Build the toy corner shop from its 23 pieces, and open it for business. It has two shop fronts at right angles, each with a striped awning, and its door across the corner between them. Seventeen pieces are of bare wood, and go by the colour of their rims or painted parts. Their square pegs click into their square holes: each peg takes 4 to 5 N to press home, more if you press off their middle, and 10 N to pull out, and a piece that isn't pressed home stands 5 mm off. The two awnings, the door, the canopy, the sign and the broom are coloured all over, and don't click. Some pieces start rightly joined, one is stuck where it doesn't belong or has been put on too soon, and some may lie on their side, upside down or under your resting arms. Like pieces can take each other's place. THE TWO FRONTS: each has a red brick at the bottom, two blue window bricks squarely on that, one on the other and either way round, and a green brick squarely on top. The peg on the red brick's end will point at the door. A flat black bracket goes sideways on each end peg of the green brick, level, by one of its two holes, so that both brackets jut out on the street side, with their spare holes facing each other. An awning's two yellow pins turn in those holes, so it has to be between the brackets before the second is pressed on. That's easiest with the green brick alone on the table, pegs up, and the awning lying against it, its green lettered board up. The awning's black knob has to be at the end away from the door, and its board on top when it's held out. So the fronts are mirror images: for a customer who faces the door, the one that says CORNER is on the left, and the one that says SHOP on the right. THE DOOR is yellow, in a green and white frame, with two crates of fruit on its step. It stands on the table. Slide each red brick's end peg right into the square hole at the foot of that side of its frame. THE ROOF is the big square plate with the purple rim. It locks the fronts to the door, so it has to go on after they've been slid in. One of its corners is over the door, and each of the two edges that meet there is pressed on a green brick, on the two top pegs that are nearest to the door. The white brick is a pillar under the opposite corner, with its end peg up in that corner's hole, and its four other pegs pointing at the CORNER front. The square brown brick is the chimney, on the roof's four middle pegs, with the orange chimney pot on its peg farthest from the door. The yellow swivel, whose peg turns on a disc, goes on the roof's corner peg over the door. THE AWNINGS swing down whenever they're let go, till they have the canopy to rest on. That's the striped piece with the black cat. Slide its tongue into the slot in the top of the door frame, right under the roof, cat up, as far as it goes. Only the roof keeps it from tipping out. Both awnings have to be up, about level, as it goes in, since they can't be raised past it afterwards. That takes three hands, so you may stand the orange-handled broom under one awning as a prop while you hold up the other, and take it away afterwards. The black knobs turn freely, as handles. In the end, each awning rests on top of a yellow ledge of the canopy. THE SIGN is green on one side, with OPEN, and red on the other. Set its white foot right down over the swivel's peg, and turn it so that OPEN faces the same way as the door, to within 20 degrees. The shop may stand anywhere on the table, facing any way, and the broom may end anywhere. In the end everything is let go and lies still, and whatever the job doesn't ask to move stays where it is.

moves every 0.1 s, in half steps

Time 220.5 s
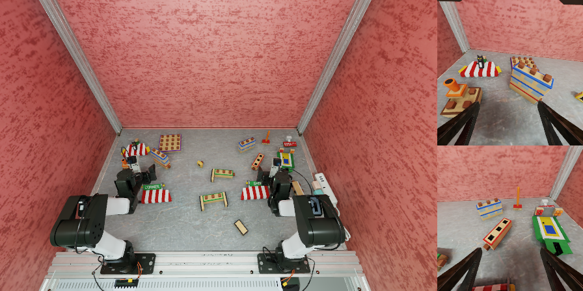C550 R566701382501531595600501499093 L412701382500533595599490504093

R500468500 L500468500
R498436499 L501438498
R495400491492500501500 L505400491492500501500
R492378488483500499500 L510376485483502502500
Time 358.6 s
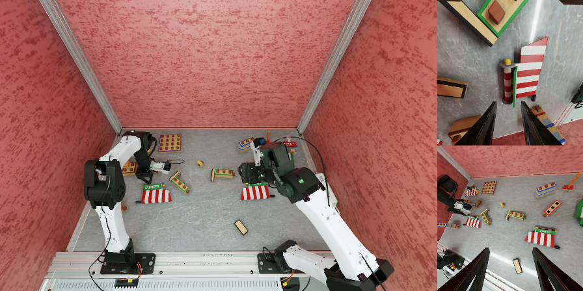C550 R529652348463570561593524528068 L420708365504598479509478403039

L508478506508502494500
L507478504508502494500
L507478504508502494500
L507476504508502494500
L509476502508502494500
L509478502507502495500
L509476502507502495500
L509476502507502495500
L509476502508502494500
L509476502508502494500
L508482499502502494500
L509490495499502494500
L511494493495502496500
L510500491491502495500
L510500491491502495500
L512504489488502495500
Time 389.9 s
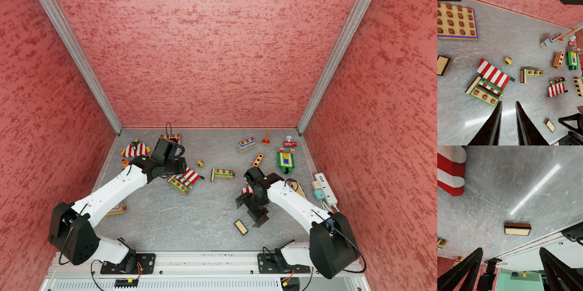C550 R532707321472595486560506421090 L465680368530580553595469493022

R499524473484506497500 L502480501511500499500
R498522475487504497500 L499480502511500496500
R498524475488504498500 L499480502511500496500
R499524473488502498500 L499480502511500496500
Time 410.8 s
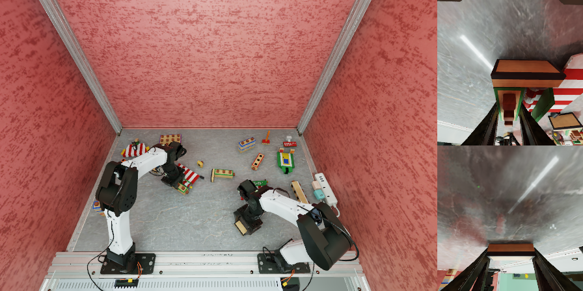C550 R529722315472594480558500419063 L454718362515598489553501585031

R502434501
R487422518511488506490
R473422535524478512490
R470452540530468514490
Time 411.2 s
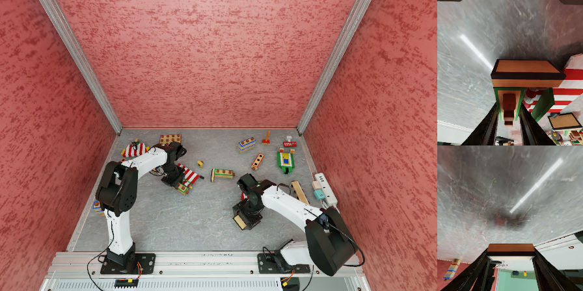C550 R526712318470594484562507422063 L454718362515598490552501585031

R468472541533462514490
R463482547538458516490
R456482559544458519490
R449484567549458520490
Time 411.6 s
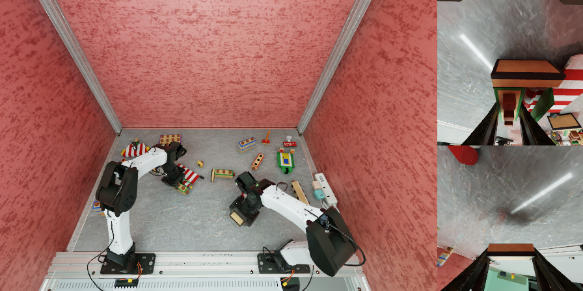C550 R522711322466594491574520436063 L455718362515598490551501586031

R445484572549458520490
R443486572550458518490
R441484574553456518490
R439480574556458518490
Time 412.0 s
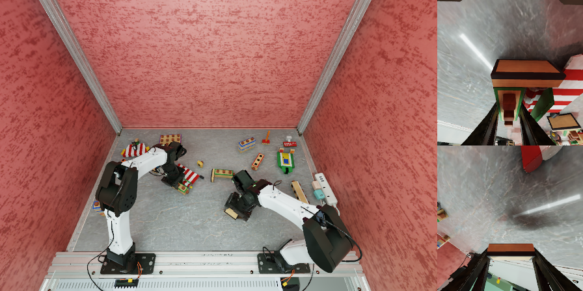C550 R516711329461592500583535456063 L455718362515598490551501586031

R439478574556458518490
R440480572556458518490
R441480571557460516490
R441478568557460516490
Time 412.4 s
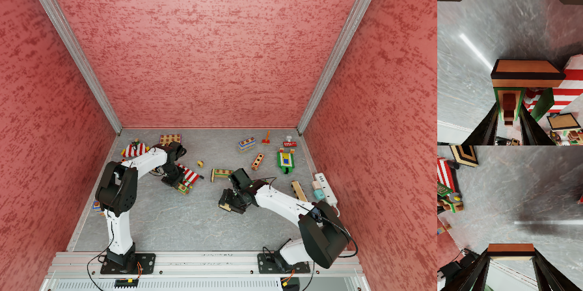C550 R510711337454588511586547481063 L455718362515598490551501586031

R439478564558460515490
R442480561558462515490
R443480556559462513490
R444478555559464513490
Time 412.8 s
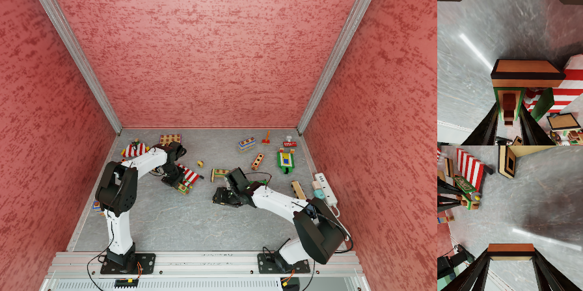C550 R503710343447582521585553507063 L455718362515598490551501586031

R441474555561464511490
R441470555562464513490
R441468552564466511490
R443466549565466513490
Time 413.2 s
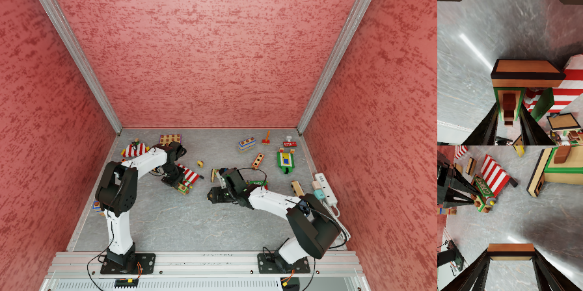C550 R497710348441575529580550533063 L455718362515598490551501586031

R443464546565468513490
R444460545565470513490
R446456543568470512490
R445454540568472512490
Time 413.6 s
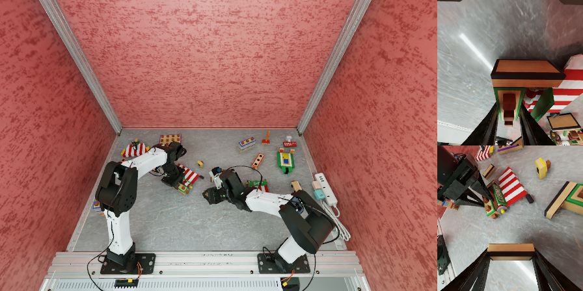C550 R491709352434566537572541556063 L455718362515598490551501586031

R448454537569472511490
R448454535571474512490
R449452530571476512490
R451454527571478512490
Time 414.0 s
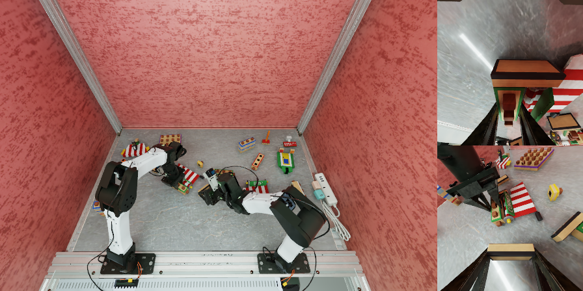C550 R485709354428555543563525573063 L455718362515598490551501586031

R452452523572478513490
R455464520564482514490
R459472518553488515490
R463474516543492515490
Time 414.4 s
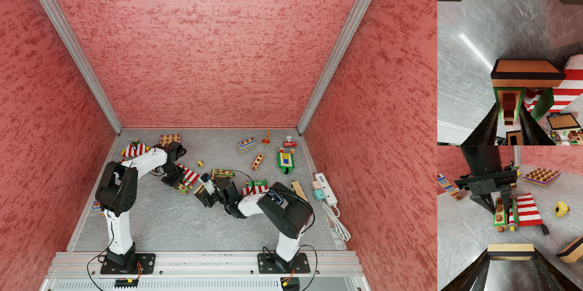C550 R480711355424546546556509582063 L455718362515598490551501586031

R472468515537494515490
R476466514530496514490
R480470512523498514490
R480478509518500513490
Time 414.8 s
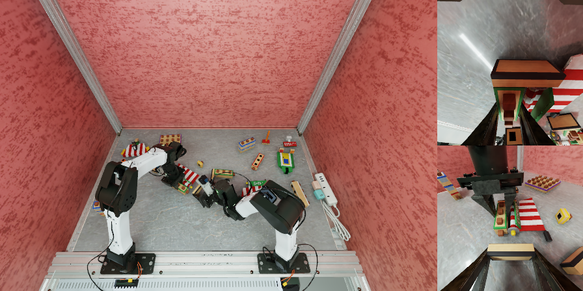C550 R478712356422541548554504584063 L455718362515598490551501586031

R481482507515500510490
R482484509515500510490
R482478509514500512490
R483472512514500512490
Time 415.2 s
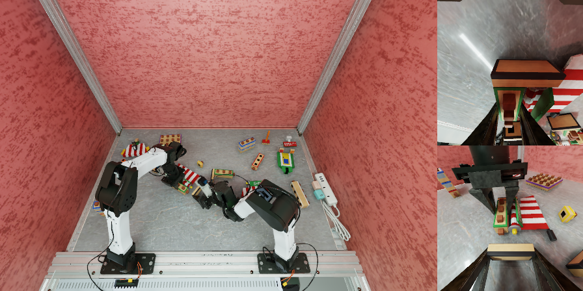C550 R477715355423541548554503584063 L455718362515598490551501586031

R485468511514500512490
R485464511514500512490
R485464511514500512490
R485466511514500512490
R485466511514500512490
R485466511514498512490
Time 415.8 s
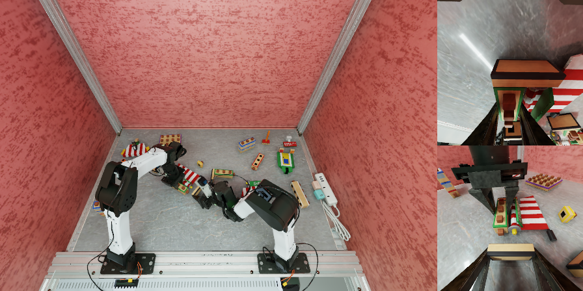C550 R477715356423541549554503584063 L455718362515598490551501586031

R487466510514498512490
R485468508514498512490
R487468510512500510490
R487468510512500510490
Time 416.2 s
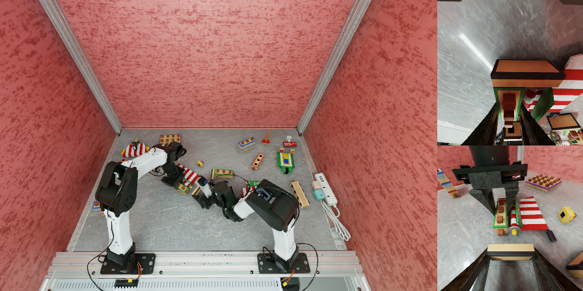C550 R477714356423540549554503584063 L455718362515598490551501586031

R487468510512498510490
R485468508512498510490
R485468508512498510490
R487468510512498510490
R485468508512498510490
R485468508512498510490
R487468510512498510490
R478480511512496510490
R473488511512494510490
R470490511512494510490
R469482513514494512490
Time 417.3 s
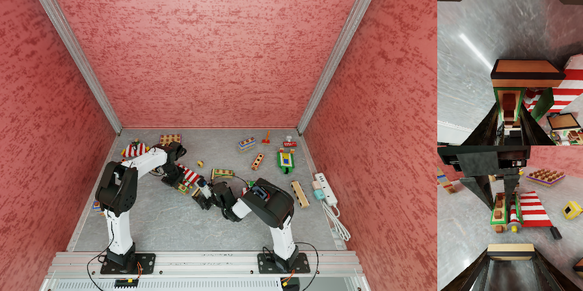C550 R476719356423542548554503584063 L455718362515598490551501586031

R467472512514494514490
R468474510513494513490
R470478508513494513490
R474482507511494512490
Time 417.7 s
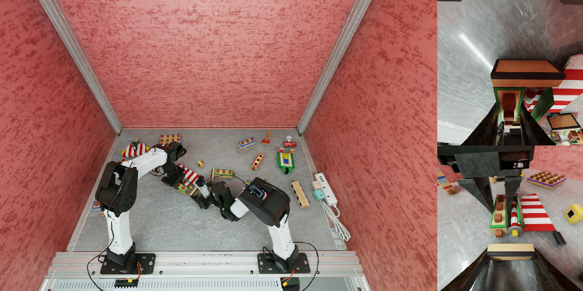C550 R474719357422540548553502584063 L455718362515598490551501586031

R475486505509494510490
R478490505508494509490
R479490503506494508490
R483490502506496508490
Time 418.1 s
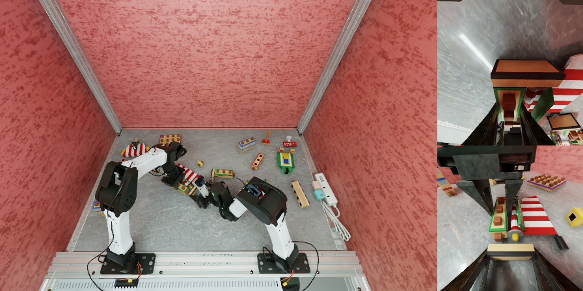C550 R473719358421538549553501585063 L455718362515598490551501586031

R486490498505496507490
R486490498505496507490
R486490498505496507490
R486490498505496507490
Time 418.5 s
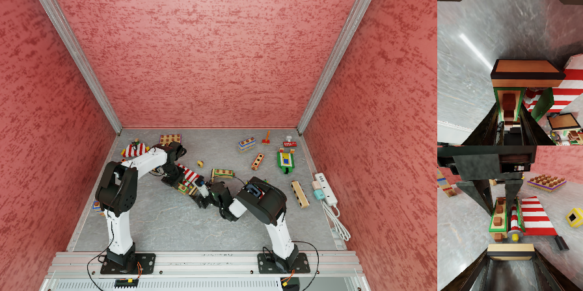C550 R473719358421538549553501585063 L455718362515598490551501586031

R486490498505496507490
R486490498505496507490
R487490500505496507490
R488490498503496505490
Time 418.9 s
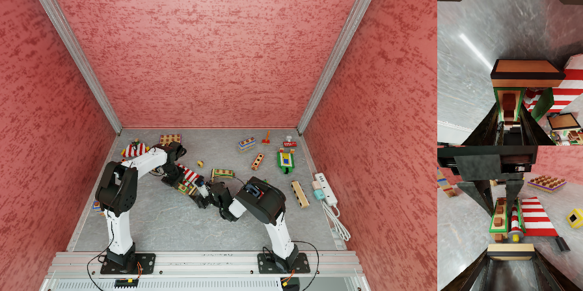C550 R472719358421537549553501585063 L455718362515598490551501586031

R490490499503496505490
R488490498503496505490
R488490498503496505490
R488490498503496505490
R490490499503496505490
R490490499503496505490
R491490498
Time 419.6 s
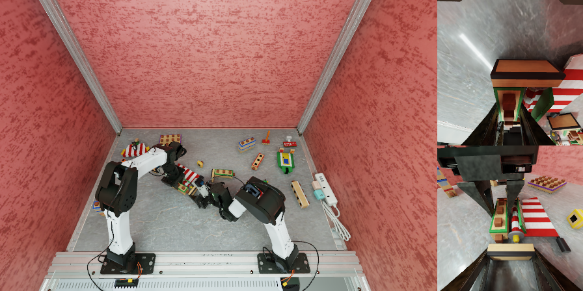C550 R472719358421536549553501585063 L455718362515598490551501586031

R491490498
R491490498
R491490498
R491490498
R491490498
R493490499
R494490501
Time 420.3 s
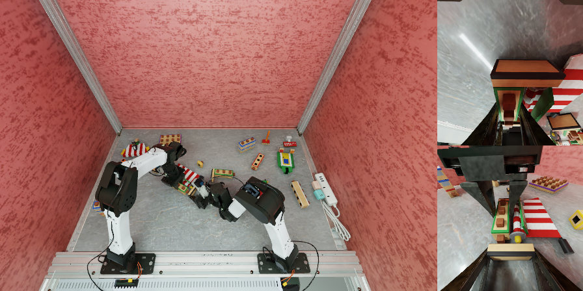C550 R472719358420536548552501586063 L455718362515598490551501586031

R496490502
R497490503
R497490503
R499492504
R499490504
R499490504
R499490504
R499490504
R499490504
R499492504
R499492504
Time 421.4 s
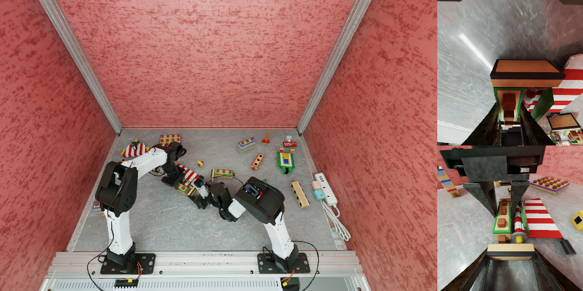C550 R471719357419536547551501586063 L455718362515598490551501586031

R499492504
R499494504
R501494506
R499494504
R499494504
R499494504
R501494506
R501494506
R499494504
R500496503
R500496503
R502496504
R502496504
R502496504
R502496504
R502496504
R502496504
R502496504
R502496504
R500496503
hold
hold
hold
R500496503
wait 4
R500498500 L498506499
R500500500 L495510496497500503490
R500500503 L494516495
R500502503 L492518494
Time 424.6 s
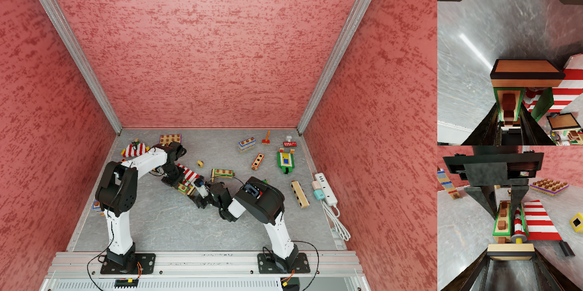C550 R471718358419534548551501586063 L455718362515598490551501586031

L492518494
R500506500 L495518493
R500508500 L495518493496500505490
R500510500 L495518493496500505490
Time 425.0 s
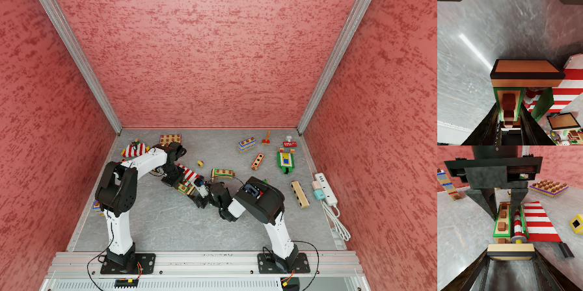C550 R471717358419533548551501586063 L455718362515598490551501586031

R500512500 L494518492496500505490
R500514500 L492518494496500505490
R502516501 L492518494496500505490
R503516500 L492518494496500505490
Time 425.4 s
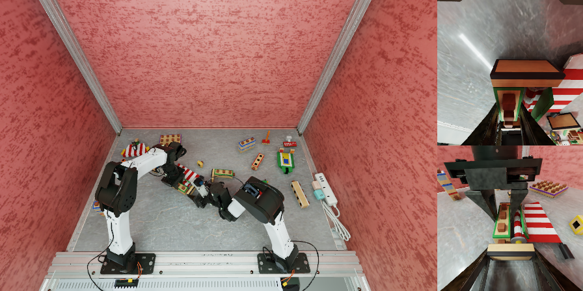C550 R470717358419533548551501586063 L455718362515598490551501586031

R503514500 L492518494496500505490
R501514498 L492518494496500505490
R501514498 L492518494496500505490
R501514498 L492518494496500505490
R503514500 L492518494496500505490
R503514500 L492518494496500505490
R503514500 L492518494496500505490
R501510498 L492518494496500505490
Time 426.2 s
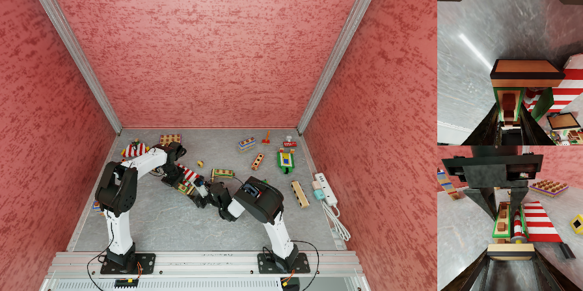C550 R470718358419533548551501586063 L455718362515598490551501586031

R501510498 L494518492496500505490
R503510500 L494518492496500505490
R503510500 L492518494496500505490
R503510500 L492518494496500505490
R501510498 L492518494496500505490
R501508498 L492518494496500505490
R501508498 L492518494496500505490
R501506498 L492518494496500505490
R501506498 L492518494496500505490
R501506498 L492518494496500505490
R503506500 L492518494496500505490
R503506500 L492518494496500505490
R501504498 L494518492496500505490
R501504498 L495518493496500505490
R501504498 L492518494496500505490
R501504498 L492518494496500505490
R501504498 L492518494496500505490
R500502500 L492518494496500505490
L492518494496500505490
R499502502 L492518494496500505490
R496502502 L492518494496500505490
R495502503 L492518494496500505490
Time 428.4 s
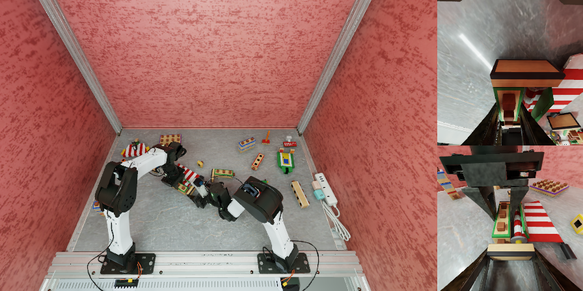C550 R470718359419533548551501586063 L455718362515598490551501586031

R495504503 L494518492496500505490
R493506505 L494518492496500505490
R491506505 L492518494496500505490
R486506507 L492518494496500505490
R484506510 L492518494496500505490
R480506512 L492518494496500505490
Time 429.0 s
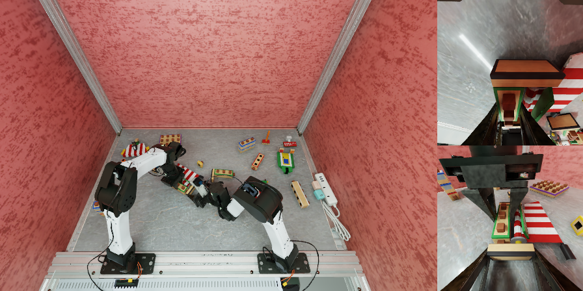C550 R469718359419533548551501586063 L454718363515598491551501586031

R480506512 L496518492496500505490
R481508510 L499518492495500503490
R485508508 L502518488495500503490
R486508507 L503518490493500502490
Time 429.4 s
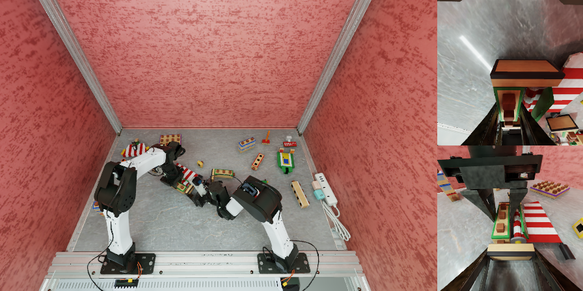C550 R468718360418533547551501586063 L453718363514599491550501587031

R488508505 L505518488493502502490
R488508505 L505518488493502502490
R488508505 L505518488493502502490
R488508505 L506518487493502502490
R488508505 L505518488493502502490
R488508505 L505518488493502502490
R488508505 L505518488493502502490
R488506505 L505518488493502502490
R488506505 L505518488493502502490
R488506505 L506518487493502502490
R493506502 L506518487493502502490
R497506500 L505518488493502502490
R503506497 L506518487493502502490
R507508495 L505518488493502502490
R512506492 L506518487493502502490
R516508490 L506518487493502502490
R515508489 L505518488493502502490
R513504490 L505518488493502502490
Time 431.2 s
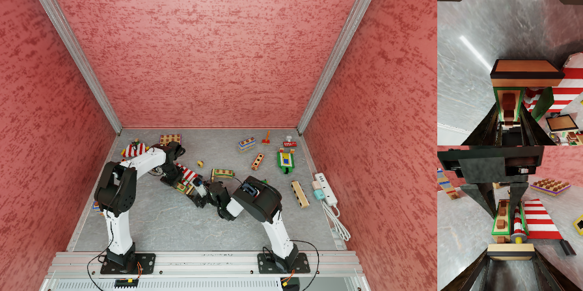C550 R469719359419534547551501586063 L453718363514599492550501587031

R508500494 L505518488493502502490
R509500495 L506518487493502502490
R509500495 L506518487493502502490
R508500494 L505518488493502502490
R508500494 L505518488493502502490
R508500494 L505518488493502502490
R508500494 L505518488493502502490
R508500496 L505518488493502502490
R508500496 L505518488493502502490
R509500495 L505518488493502502490
R508500494 L505518488493502502490
R508492494 L505518488494502501490
R507486495 L505516488494502501490
R508480496498500499490 L505518488493502502490
R508474496 L505518488493502502490
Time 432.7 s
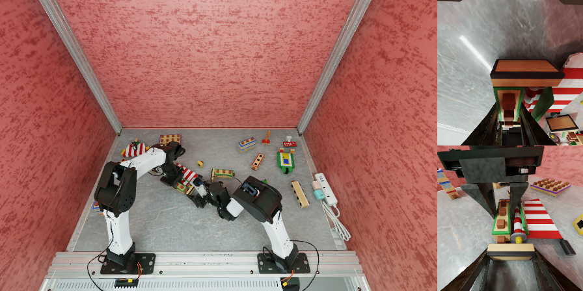C550 R469719359419534547551501586063 L453718363514599492550501587031

R507474495 L505518488494502501490
R507480495 L505516488494502501490
R508488494 L505518488493502502490
R508492494 L505518488493502502490
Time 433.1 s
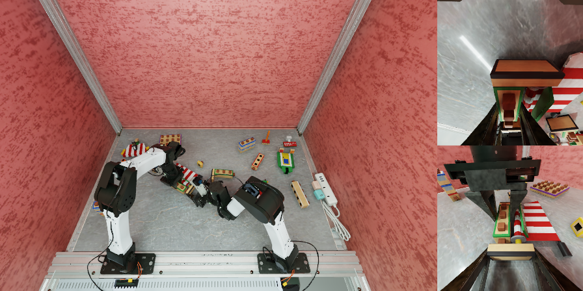C550 R469717359419534547551501586063 L453718363514599492550501587031

R508490494 L505518488494502501490
R508490494 L505518488494502501490
R507490495 L505518488493502502490
R507490495 L505518488493502502490
R508490494 L505516488494502501490
R507488495 L505518488494502501490
R507488495 L505518488494502501490
R507488495 L505518488494502501490
R507488495 L505518488493502502490
R507488495 L505518488493502502490
R507490495 L505518488494502501490
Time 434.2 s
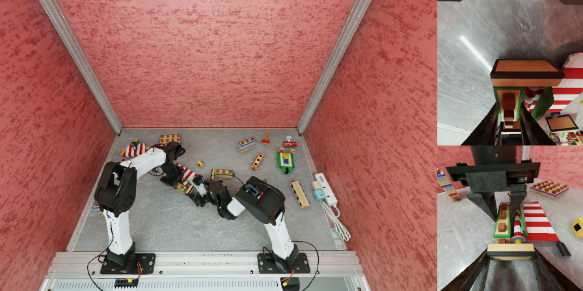C550 R469716359419534547551501586063 L453718363514599492550501587031

R507494495 L505516488494502501490
R507496495 L505518488493502502490
R507496495 L505518488494502501490
R507494495 L505516488494502501490
R504498495 L505516488494502501490
R503504497498498499490 L505518488494502501490
R500508497 L505518488493502502490
R498512499 L505518488494502501490
R498512499 L505516488494502501490
R498512499 L505518488493502502490
R498512499 L505518488493502502490
R498512499 L505518488494502501490
R498512499 L505516488494502501490
R498510499 L505518488494502501490
R498508499 L505518488494502501490
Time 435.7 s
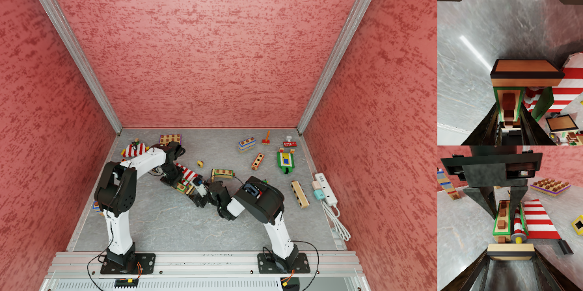C550 R470718359419535547551501586063 L453718363513599491550501587031

L505516488494502501490
L505516488494502501490
L505518488493502502490
L505518488494502501490
L505516488494502501490
